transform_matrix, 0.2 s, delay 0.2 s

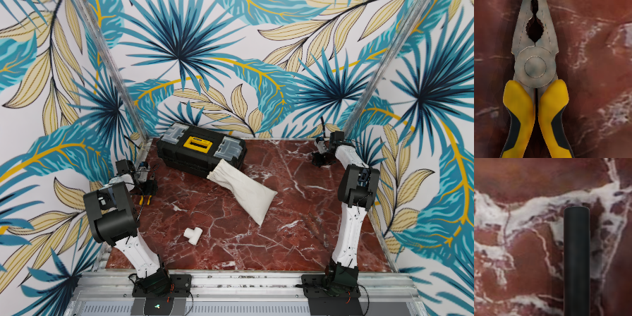R 563 -393 17, 41 10 -91, 17 -99 -3, 39. L 384 451 29, 44 -2 -90, 0 -100 2, 70. Camera -104 48 868, 63 -1 -78, 0 -100 2
right matrix: 0.896 0.168 0.412 0.563 0.141 -0.985 0.096 -0.393 0.422 -0.028 -0.906 0.017; gripper: 0.039
left matrix: 0.897 -0.004 0.441 0.384 0.007 -1.000 -0.023 0.451 0.441 0.024 -0.897 0.029; gripper: 0.070

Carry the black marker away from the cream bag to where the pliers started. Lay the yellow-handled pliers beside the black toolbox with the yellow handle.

right matrix: 0.865 0.171 0.472 0.539 0.147 -0.985 0.088 -0.401 0.480 -0.007 -0.877 0.109; gripper: 0.040
left matrix: 0.872 -0.003 0.489 0.357 -0.004 -1.000 0.001 0.457 0.489 -0.003 -0.872 0.110
